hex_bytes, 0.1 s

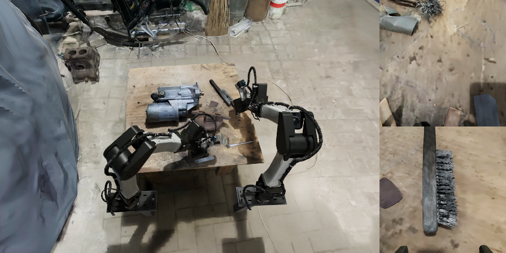R 254 834 613, -32 69 65, 90 1 44, 57. L 89 886 361, 59 80 10, 15 1 -99, 31. Camera 900, 1 87 49, 100 -1 0

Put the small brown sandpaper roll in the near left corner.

8008008008008008006128047FD7F8800800800AF5
